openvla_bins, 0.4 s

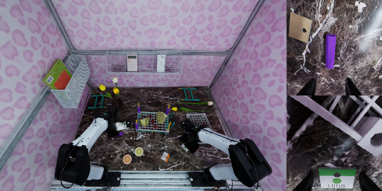R 293 343 842, 0 63 78, 60 62 -51, 67. L -192 248 834, 0 54 84, 28 81 -52, 43. Camera 886, -1 -63 -77

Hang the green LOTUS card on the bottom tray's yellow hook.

128 128 128 128 128 128 186 127 130 145 120 127 129 121
